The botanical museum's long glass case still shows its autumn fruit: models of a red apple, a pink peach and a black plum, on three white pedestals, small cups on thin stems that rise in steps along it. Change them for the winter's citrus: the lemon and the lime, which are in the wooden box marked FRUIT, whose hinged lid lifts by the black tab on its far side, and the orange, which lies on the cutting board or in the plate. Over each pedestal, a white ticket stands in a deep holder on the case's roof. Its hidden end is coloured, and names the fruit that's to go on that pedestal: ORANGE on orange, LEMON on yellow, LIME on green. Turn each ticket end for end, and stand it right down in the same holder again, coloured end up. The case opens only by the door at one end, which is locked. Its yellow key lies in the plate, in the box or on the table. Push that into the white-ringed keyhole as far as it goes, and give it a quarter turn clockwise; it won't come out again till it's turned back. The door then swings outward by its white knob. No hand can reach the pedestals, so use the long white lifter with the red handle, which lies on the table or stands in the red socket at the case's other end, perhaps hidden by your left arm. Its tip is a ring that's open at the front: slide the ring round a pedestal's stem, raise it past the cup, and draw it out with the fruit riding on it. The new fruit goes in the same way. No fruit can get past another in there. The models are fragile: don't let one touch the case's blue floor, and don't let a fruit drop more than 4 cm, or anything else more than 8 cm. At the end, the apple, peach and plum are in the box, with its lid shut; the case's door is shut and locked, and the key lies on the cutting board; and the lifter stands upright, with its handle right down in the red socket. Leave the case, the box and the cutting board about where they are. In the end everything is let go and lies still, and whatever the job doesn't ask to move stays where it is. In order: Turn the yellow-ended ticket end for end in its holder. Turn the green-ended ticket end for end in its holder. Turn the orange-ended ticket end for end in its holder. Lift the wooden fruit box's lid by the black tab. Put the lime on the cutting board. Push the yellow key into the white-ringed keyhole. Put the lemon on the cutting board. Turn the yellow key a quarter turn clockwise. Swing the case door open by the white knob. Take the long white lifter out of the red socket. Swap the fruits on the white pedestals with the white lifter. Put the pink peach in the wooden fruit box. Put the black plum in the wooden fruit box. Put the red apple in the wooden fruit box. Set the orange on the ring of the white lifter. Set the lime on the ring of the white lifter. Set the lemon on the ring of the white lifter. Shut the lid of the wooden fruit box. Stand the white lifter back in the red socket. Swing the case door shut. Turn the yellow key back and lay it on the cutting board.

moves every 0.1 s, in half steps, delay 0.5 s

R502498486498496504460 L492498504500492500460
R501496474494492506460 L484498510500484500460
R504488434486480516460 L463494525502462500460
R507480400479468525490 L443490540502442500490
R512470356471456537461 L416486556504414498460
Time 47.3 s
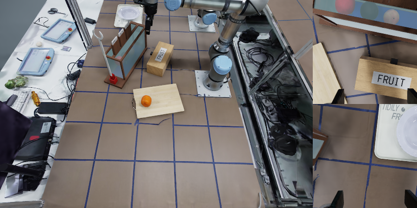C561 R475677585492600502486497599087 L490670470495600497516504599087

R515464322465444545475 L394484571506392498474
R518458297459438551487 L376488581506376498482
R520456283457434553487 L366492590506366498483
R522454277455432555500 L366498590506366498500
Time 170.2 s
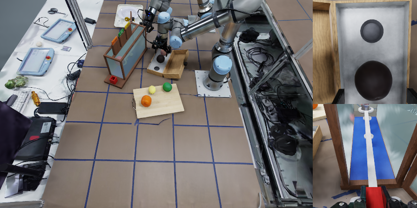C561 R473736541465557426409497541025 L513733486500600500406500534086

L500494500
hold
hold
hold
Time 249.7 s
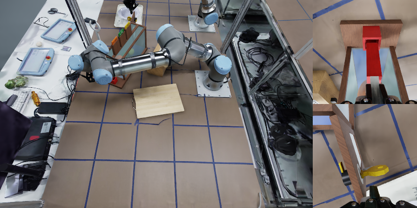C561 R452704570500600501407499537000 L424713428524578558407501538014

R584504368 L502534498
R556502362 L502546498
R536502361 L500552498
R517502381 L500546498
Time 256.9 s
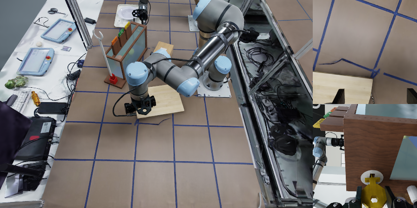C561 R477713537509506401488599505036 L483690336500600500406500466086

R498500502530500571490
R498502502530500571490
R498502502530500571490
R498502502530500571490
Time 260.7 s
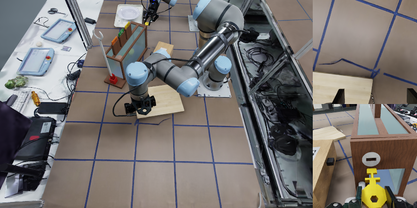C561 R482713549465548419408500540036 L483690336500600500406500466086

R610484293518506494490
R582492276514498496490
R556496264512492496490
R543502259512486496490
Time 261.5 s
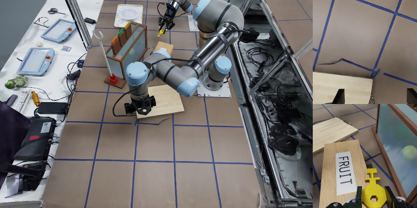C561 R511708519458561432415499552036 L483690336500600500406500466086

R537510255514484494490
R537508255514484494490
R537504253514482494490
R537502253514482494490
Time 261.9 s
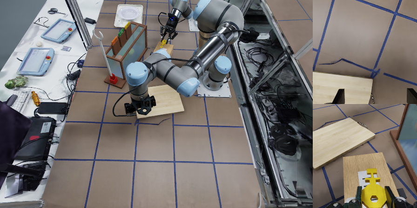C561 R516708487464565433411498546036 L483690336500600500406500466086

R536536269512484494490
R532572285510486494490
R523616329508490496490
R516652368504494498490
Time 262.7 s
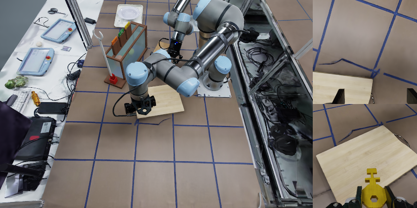C561 R524712430476573437406499534036 L483690336500600500406500466086

R503610472
R504582484
R502554492
R502532496
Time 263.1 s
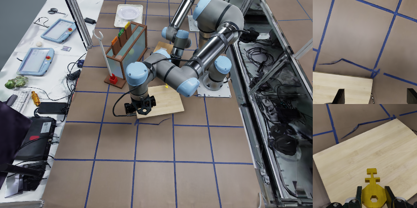C561 R525731416478574437405499533036 L483690336500600500406500466086

R502518500500500500520
R502508500500500500520
R504506502502500500520
R504504502502500500520
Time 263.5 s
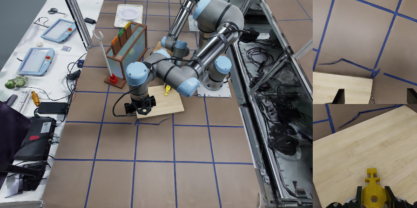C561 R525745412478574437405499533036 L483690336500600500406500466086

R504486506502500500515
R502468508
R502422516
R501376522
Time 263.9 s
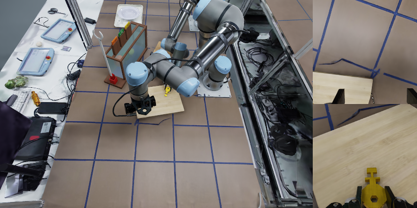C561 R525748411477574437405499533038 L483691336500600500406500466086

R501350526
R499338528
R499360526
R501384522
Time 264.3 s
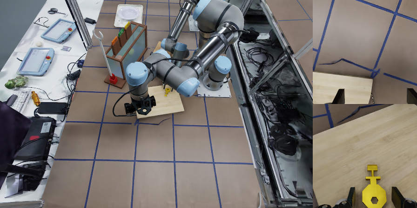C561 R525748412477575438406499533056 L483691336500600500406500466086

R500420516
R500448510
R500468506
R500480504
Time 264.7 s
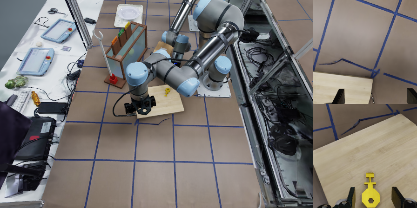C561 R525733414477575438406499533056 L483691336500600500406500466086

R498486504
R498488502
R498490502
R500494502
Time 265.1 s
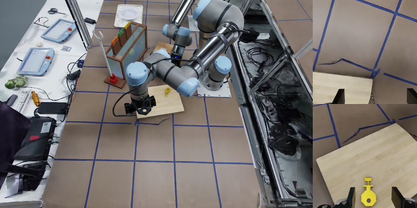C561 R525723416477575438406499533056 L483691336500600500406500466086

hold
hold
hold
hold
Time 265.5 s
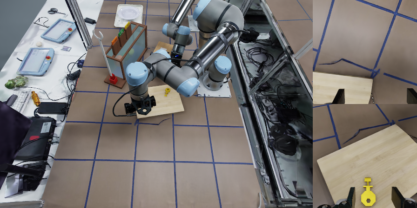C561 R525721416477575438405499533056 L483691336500600500406500466086

hold
hold
hold
hold
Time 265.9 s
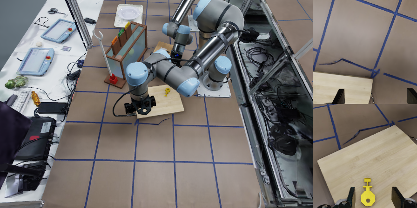C561 R525721417477575437405499533056 L483691336500600500406500466086

hold
hold
hold
hold
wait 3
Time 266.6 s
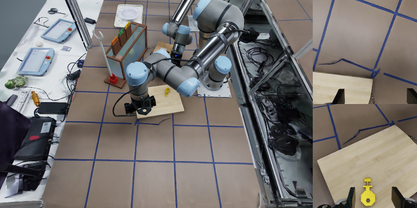C561 R525721417477575437405499533056 L483691336500600500406500466086

done
